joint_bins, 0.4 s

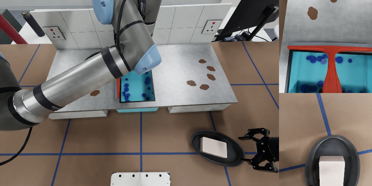R joints 16 -120 122 -28 97 -173, 205 -415 123, 10 33 -94, -96 28 0, 80. L joints -42 -160 -75 -64 -114 210, 554 12 246, -2 16 -99, 100 7 -1, 35. Camera 154 -2 700, 49 0 -87, -2 -100 -1

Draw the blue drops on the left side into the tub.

128 128 128 128 128 128 235 136 111 161 134 145 130 0
